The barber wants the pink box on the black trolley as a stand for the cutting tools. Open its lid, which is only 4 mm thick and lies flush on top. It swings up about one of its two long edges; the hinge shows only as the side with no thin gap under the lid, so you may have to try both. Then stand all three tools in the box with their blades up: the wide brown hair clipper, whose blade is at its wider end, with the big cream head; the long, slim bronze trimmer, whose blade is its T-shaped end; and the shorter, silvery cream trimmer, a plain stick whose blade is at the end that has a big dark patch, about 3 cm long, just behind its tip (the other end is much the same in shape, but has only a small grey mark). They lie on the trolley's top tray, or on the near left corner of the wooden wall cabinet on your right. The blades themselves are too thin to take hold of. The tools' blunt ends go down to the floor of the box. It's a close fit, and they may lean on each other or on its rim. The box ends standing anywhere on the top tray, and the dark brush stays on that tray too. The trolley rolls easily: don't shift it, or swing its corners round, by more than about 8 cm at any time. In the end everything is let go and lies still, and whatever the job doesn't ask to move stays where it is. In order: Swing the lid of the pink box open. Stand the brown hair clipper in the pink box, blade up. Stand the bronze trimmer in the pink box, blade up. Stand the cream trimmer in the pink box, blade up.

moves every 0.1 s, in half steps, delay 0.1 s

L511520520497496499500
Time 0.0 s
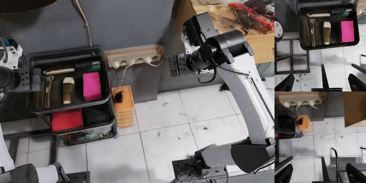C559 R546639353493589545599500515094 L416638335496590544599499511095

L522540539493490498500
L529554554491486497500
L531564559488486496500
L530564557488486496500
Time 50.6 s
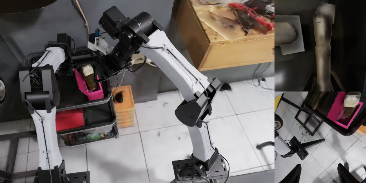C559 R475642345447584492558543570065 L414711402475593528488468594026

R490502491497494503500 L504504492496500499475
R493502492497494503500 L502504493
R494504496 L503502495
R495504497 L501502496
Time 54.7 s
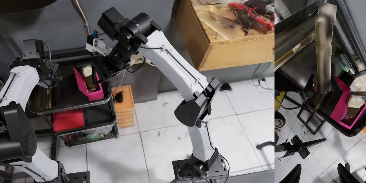C559 R474642343445583489554545571065 L413676373486584553541457580025

L507370508560536520490
L512354485565544523490
L508348504566536522490
L503356528561524519490
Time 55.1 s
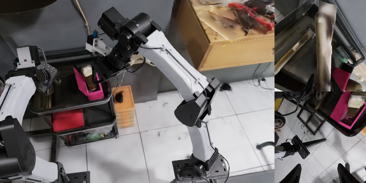C559 R474642343445583489554545571065 L415673368492579561553452570025

L512370523560528520490
L522378501562536521490
L533372480568544526490
L541358478577548529490
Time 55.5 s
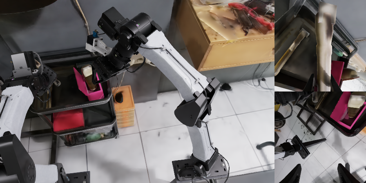C559 R474642343445583489555545571065 L418670364498573568563448558025

L554360484580550530490
L560372484578550531490
L568384481576548531490
L573390480578548531490
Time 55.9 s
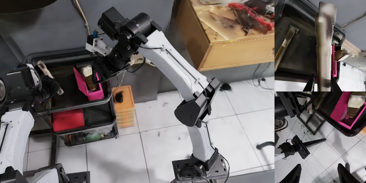C559 R474642343445583489555545571065 L426667355510562578576445534025

L555388494570538527490
L560392497570536525490
L566394495572536526490
L561402492567532524490
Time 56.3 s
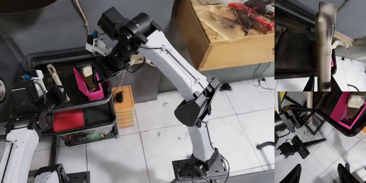C559 R474642343445583489555545571065 L434668349520553582583447514025

L564402489569532523490
L566400490573530522490
L564404491570530521490
L566404488572528518490
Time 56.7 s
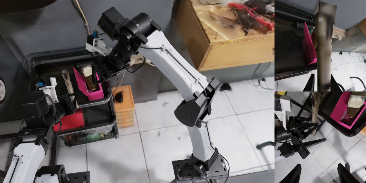C559 R474642343445583489555545571065 L445671344531547583587452495025

L567400492575526517490
L568402490575526515490
L558406491569522511490
L546402497563518504490
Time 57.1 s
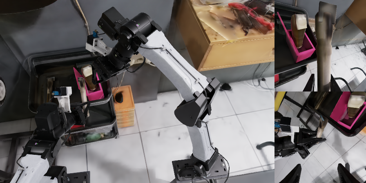C559 R474642343445583489555545571065 L457675339542541581588459475025

L540404499558516502490
L534404501552514499490
L530404502552510497490
L525402506551510495490
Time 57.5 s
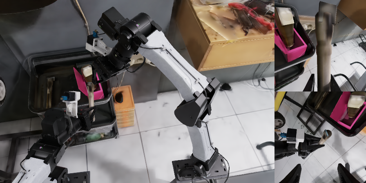C559 R474642343445583489555545571065 L463678336548539579586463466025

L522402508551508494490
L518400511550506492490
L518396511550506492490
L520398510548506492490
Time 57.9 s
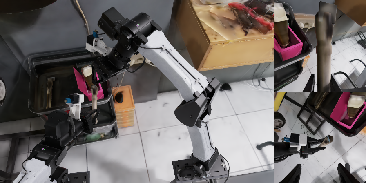C559 R474642343445583489555545571065 L465680334550539577586465462025

L518398511547506490490
L518400511547506490490
L513398513547504490490
L511394515549504488490
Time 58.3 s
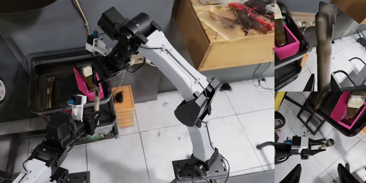C559 R474642343445583489555545571065 L467681333552540576585465460025

L508392518549502488490
L508392516547502488490
L508392516547502488490
L508392516547502488490
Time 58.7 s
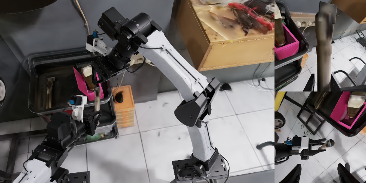C559 R474642343445583489555545571065 L467680333552539576585466460025

L508398516545502489490
L507414515537502490490
L506432513529502492490
L506450511521502493490
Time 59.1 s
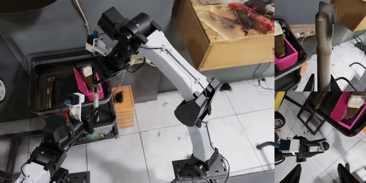C559 R474642343445583489555545571065 L468672334553527580584469455025

L504460507515502495490
L504470505511500496490
L503482503506500498490
L503490501
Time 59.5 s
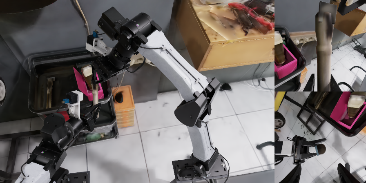C559 R474642343445583489555545571065 L468667335554520582583471452025

hold
hold
L498506501
L498506501
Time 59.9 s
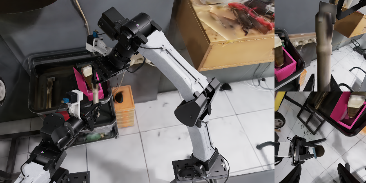C559 R474642343445583489555545571065 L469666335554519582583471452025

L498506501
L498506501
L500504500
L500506500
L500506500
L500504500
R482510502504490511500 L499504498
R463520504510478522500
R463516504510480524500
R463508504509480527500
R468502505508482525500
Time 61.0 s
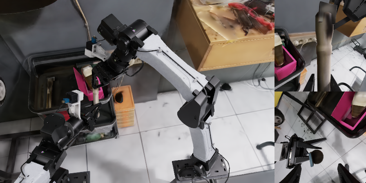C559 R472648343445582486550546573065 L469667335554520582583471452025

R475504500506482523500
R478506499504484520500
R482504498504486518500
R482498498506488517500
